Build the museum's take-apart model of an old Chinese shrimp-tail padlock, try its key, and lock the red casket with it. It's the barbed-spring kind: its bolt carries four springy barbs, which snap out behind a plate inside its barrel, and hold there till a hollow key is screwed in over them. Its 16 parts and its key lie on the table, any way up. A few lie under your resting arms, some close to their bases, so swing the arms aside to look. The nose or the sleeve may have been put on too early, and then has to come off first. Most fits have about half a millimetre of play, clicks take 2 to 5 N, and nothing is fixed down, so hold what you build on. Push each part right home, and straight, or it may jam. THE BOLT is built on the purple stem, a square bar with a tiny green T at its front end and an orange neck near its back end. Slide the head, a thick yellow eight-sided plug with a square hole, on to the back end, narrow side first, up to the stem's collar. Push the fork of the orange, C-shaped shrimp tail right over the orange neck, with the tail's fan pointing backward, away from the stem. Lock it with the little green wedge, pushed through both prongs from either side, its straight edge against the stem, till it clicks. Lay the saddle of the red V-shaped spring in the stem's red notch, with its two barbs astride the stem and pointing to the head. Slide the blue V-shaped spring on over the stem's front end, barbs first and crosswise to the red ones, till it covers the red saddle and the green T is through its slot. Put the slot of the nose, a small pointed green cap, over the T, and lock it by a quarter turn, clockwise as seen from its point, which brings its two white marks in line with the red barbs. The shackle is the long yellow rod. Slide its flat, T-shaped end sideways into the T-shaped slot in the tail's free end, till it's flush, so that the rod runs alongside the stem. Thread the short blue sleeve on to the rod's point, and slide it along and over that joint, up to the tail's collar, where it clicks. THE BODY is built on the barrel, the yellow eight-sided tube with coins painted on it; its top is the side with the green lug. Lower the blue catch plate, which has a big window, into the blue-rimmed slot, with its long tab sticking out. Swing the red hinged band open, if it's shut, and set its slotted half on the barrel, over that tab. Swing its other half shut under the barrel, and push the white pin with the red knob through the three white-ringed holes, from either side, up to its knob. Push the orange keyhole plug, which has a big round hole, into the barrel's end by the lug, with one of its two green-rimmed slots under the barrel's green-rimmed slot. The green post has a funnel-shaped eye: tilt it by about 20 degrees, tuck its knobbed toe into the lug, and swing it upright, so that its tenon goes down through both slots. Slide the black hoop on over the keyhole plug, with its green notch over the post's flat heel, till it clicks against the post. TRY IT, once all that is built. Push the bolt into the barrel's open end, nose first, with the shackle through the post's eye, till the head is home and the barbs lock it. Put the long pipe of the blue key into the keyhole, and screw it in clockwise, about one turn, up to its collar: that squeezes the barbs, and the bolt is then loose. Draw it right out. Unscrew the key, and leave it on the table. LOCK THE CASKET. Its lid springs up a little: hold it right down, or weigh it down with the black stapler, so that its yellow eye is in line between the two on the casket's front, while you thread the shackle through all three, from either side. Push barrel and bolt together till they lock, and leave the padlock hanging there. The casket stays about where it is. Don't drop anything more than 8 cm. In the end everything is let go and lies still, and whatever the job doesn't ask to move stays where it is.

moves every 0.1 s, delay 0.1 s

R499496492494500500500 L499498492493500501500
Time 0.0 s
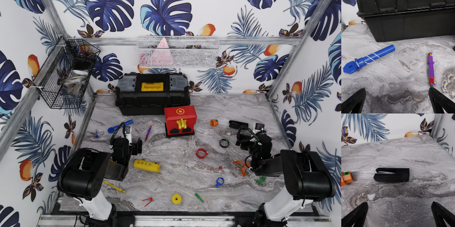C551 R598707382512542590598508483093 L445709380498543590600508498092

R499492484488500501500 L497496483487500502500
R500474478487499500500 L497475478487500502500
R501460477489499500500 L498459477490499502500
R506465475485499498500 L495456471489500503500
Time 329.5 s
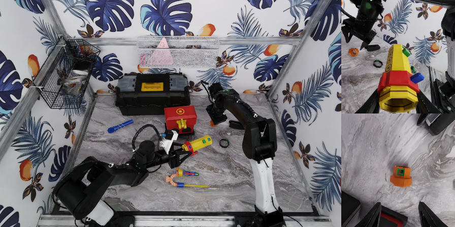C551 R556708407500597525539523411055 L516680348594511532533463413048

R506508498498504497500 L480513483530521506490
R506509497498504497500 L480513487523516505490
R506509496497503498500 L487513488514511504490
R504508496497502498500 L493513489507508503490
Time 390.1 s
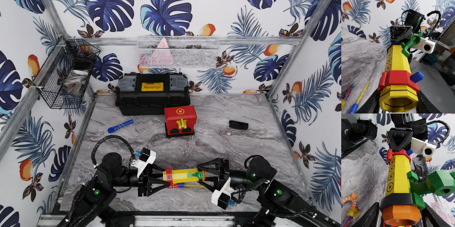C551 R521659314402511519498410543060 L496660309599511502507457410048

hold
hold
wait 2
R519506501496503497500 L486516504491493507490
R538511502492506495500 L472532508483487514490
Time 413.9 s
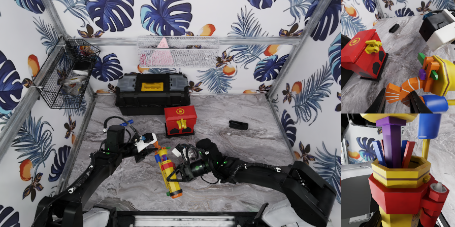C551 R496685317408533477525592531041 L483681354582541539533522408033

L500508496
L500505499
L500502500
L500502500
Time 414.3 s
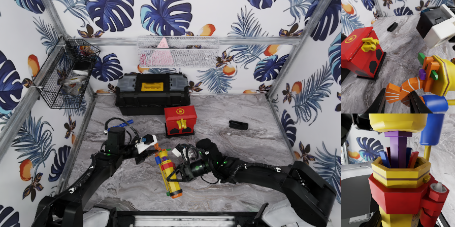C551 R496685317408533477525592531041 L483683352582542538533520408033

L499502500
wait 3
L500501500
L501501499
L501501498
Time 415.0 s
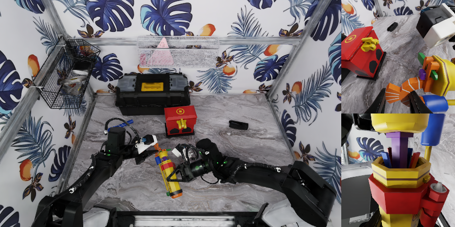C551 R496685317408533477525592531041 L483683352582542539533520408033

L502501497
L502500497
L503499497
L503499496
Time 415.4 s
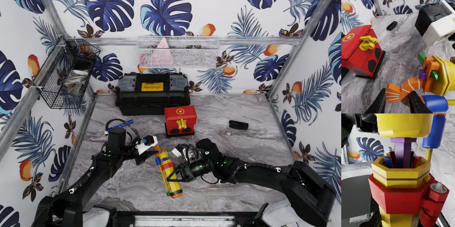C551 R496685317408533477525592531041 L483684352582543538533520408033

L503499494
L503500493
L503499493
L502500495
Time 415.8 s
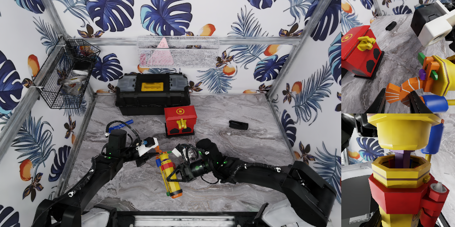C551 R496685317409533477525592531041 L484684350582543539533521408033

L503500496
L503500496
L503500496
L502500496
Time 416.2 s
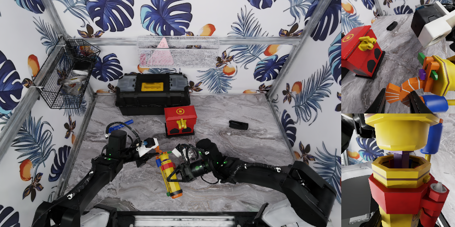C551 R496686317409533477525592531041 L484684350581543540534521408033

L502500496
L502500497
L502501497
L502501497
L502501497
L501500498
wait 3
L502500497
L503501496499501499490
L504501495
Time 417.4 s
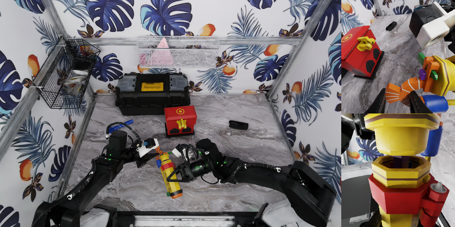C551 R496686317409533477525592531041 L484684349582543539533521408033

L503501496
L502500497
L501500498
L501500497
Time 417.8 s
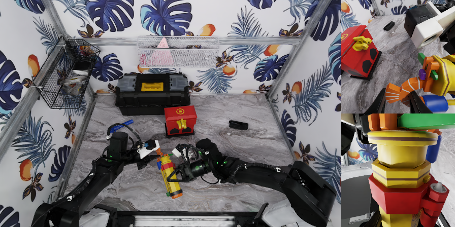C551 R496686317409533477525592531041 L485685348582543538533519407033

L502500497
L502501496
L502501497
L501501498
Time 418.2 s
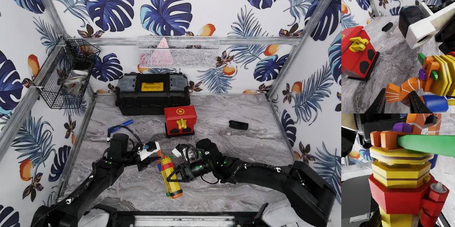C551 R496685317409533476525592531041 L486685345583542537531519407033

L500501499
L501501498
L501502496
L502502497
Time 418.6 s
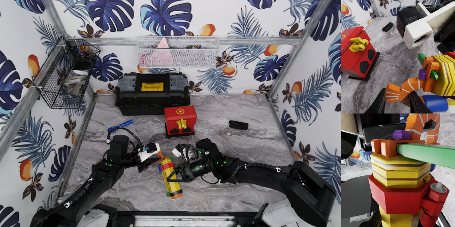C551 R496685317409533476525592531041 L486685345582542538533520408033

L502502497
L502502498
L502502498
L502502498
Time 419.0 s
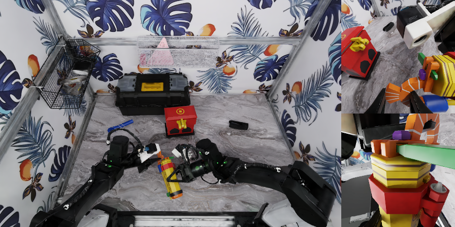C551 R496685317409533476525592531041 L486685345582542539534520408033

L502502498
L502501498
L502501498
L501500498
R499498501
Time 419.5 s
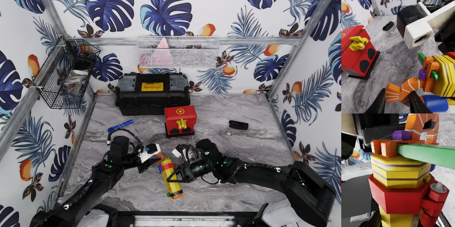C551 R496686316409533476525592530041 L486686344582542539534520408033

R499498501
R499498501
R500499501 L500499501
R500500500500500500490 L499499503
L498498505
L497498507500500500490
L495497509
L494496510501499501490
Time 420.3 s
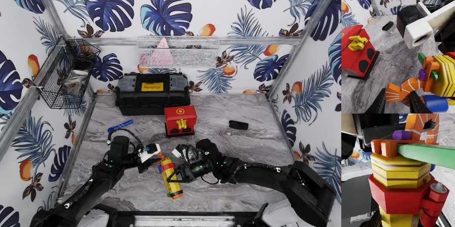C551 R496686317409533476526592530041 L486686344582542538533519408033

L494496510
L495496509
L495496508
L495496508
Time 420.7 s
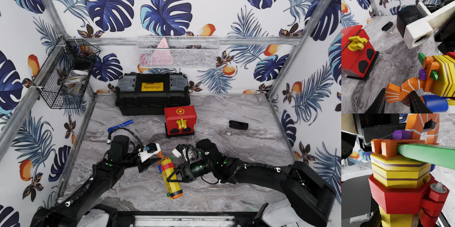C551 R496686317409533476526592530041 L486686345582542538533519407033

L495496508
L495496508
L496497507
R501501499 L496498506501497501490
R501502498 L496499505501497501490
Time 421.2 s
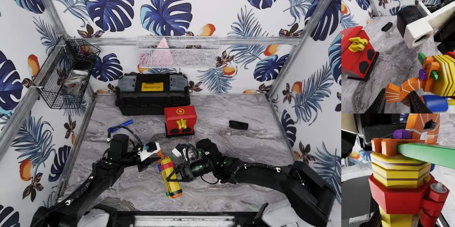C551 R496685317408533477525592531041 L486685345583542537532519407033

R501502498 L496499505501497501490
R501502498 L497499505501497501490
R501502498 L497499505
R501502498 L497499505
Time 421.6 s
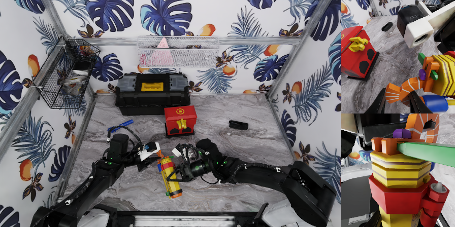C551 R496685317408533477525592532041 L486685345583543537532519407033

R501502498 L497499505
R501502498 L498500504
R501502498 L498500503
R501502498 L498500503
R501502498 L499500503
R501502498 L499500503
R501502498 L499500502
R501502498 L499500502
R501502498
R501502498 L499499502
R501502498
R501502498
R501501499 L499500501500500500514
R500500500500500500490 L500500500500500500513
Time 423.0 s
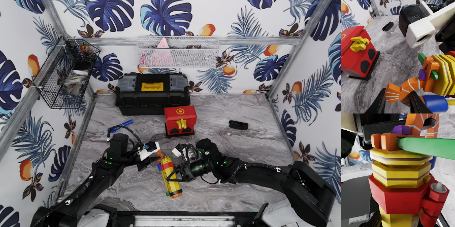C551 R496685317408533477525592531041 L486685346582543538532519407033

L500500500500500500511
R498497501 L502499497
R498497502 L503499496500503499500
R498497502 L503499496501503499500
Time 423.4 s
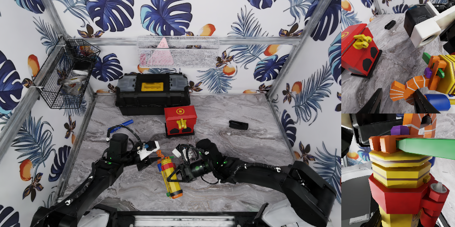C551 R496686317409534477527592530041 L485685347581543540535519408045

R498497502 L503499496
R498497501 L502499497
R498497501 L502499497
R499497501 L502499497
R499497502 L502499497
R499497501 L502499497
R499497501 L502500497
R499497501 L502500497
R499498501 L502501497
R499498500 L502501497
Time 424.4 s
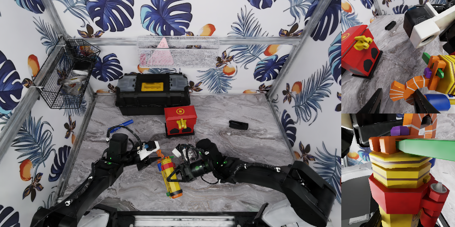C551 R496686317409534477526592531041 L485685347581543540534521408045

L502501497
L501502497
L500503498
L500503498
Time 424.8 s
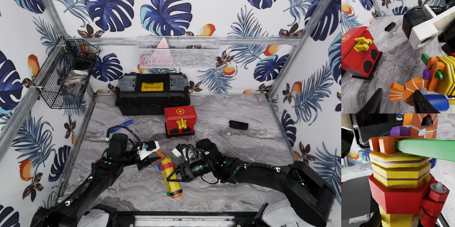C551 R496686317409534477526591531041 L485684347582542540534521408045

L500503498
L500503498
L499503499
L499503499
L499503499
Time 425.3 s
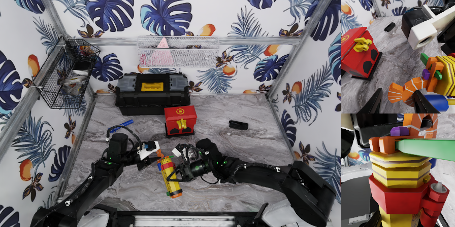C551 R496686317408533477526591531041 L485684347582542539533521408045

L500503499
L500503499
L486504486495501503505
L471505473491503505505
L456499497491494512500
L452493526491486518500
L455494548490483523500
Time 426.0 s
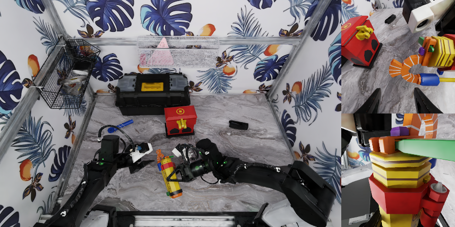C551 R496686317408533477526592531041 L476684345577549541537518409049

L454504556487482528500
L449516554484482531500
L444520553483482532500
L438524548482483534500
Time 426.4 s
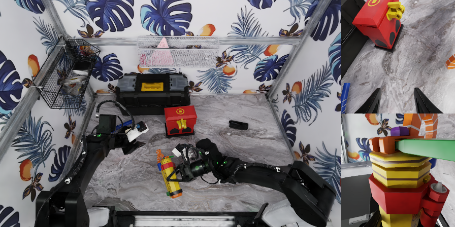C551 R496686317408533477526592531041 L464683364556569545546519413049

L435525544481485535500
L432527538480487536500
L429528533479488537500
L426530526478490538500
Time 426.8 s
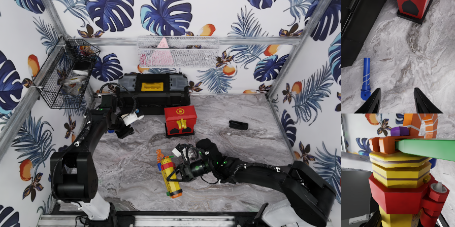C551 R496686317408533477526592531041 L448689382525589538552521417049

L424530522476491538500
L429531524480493534500
L434531528483494531500
L449537516486496522500
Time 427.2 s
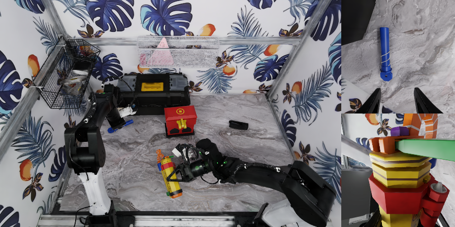C551 R496686317408533477526592531041 L429699395493597523551524418049

L461543505488497515500
L475531493490498509500
L483518494494499506500
L489509496496499505500
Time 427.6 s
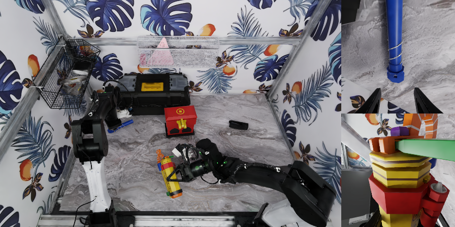C551 R496686317408533477526592531041 L420709399481597514550522416049

L491507496497499504500
L492507496496499504500
L492507496496499503500
L493507496497499503500
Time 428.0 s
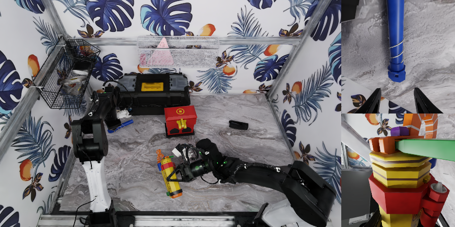C551 R496686317408533477526592531041 L419709399479597514550522416049

L495505497498499502500
L497501499
hold
hold
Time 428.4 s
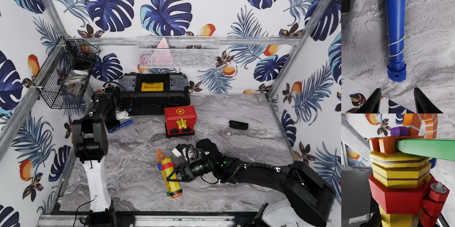C551 R496686317408533477526592531041 L417711399477597512550522416049

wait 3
L498505500
L496512502
L493517503
L493520503499501500500
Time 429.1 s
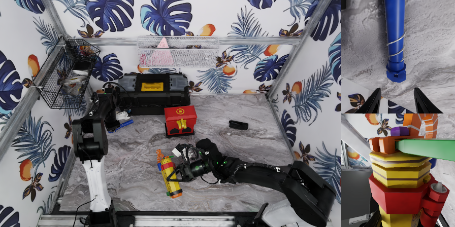C551 R496686317408533477526592531041 L416712398477597511550521416049

L495517503
L497514503
L499511503
L499510503
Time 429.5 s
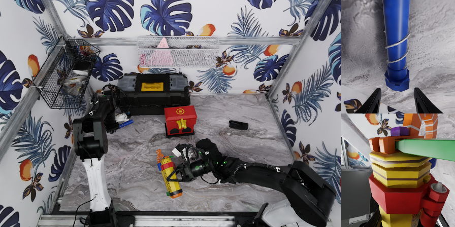C551 R496686317408533477526592531041 L415717399477597509550520416049

L498512502
L498513501
L498513501
L499510501
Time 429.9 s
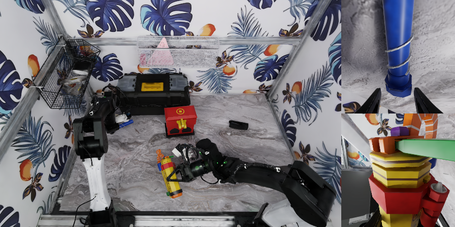C551 R496686317408533477526592531041 L414719399477597510550521416049

L500507501
L500505501
L500504500
L501504500
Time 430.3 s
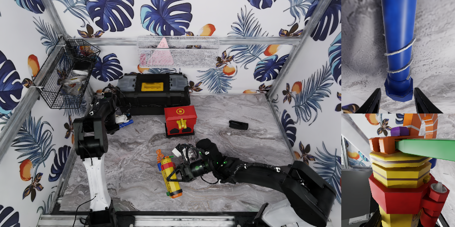C551 R496686317408533477526592531041 L414721400477597510550521416049

L501504499
L501503499
hold
hold
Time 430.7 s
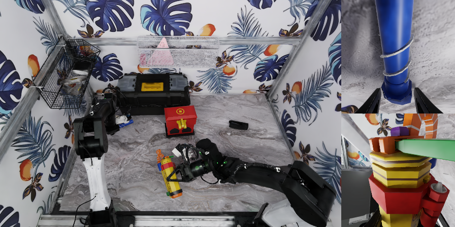C551 R496686317408533477526592531041 L414722399477597510550521416049

hold
hold
L500499500500500500460
L500499500500500500460
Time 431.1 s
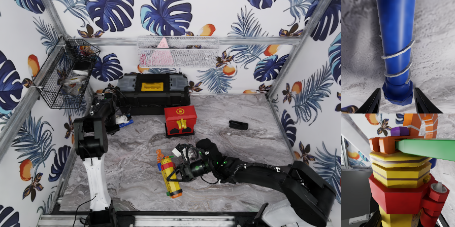C551 R496686317408533477526592531041 L414722400477597510550521416043

L500499500500500500465
L500499500500500500465
L500499500500500500465
hold
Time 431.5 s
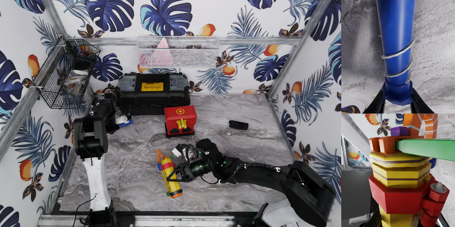C551 R496686317408533477526592531041 L414722400477597510550521416036

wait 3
L505483493498497498490
L510468487497495496490
L528463477496492494490
L545460472497490492490
L556464464497490492490
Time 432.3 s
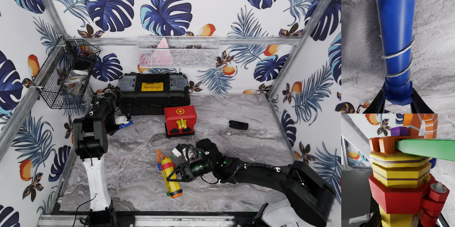C551 R496686317408533477526592531041 L416719395478597504553515417036

L562473457496491491490
L554483455494490492490
L544487457494490493490
L535492467497491495490
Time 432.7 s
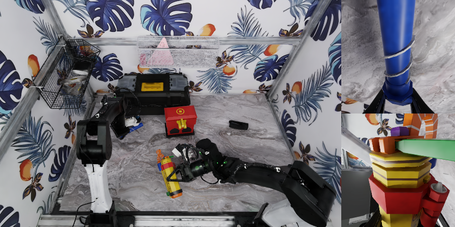C551 R496686317408533477526592531041 L433713383484599498558507419036

L529496473499492496490
L520504482501494497490
L515511490502496497490
L510513496502497498490
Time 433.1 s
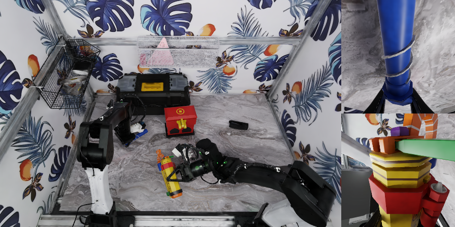C551 R496686317408533477526592531041 L439715374486599491562502422036

L507513498502498498490
L507507501502498498490
L507504501502498498490
L507500502
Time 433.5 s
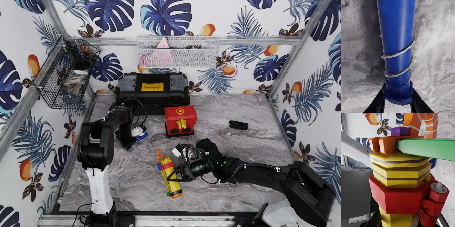C551 R496686317408533477526592531041 L440719372486599491563502422036

L507500501
L507500499
L507500499
L506499499
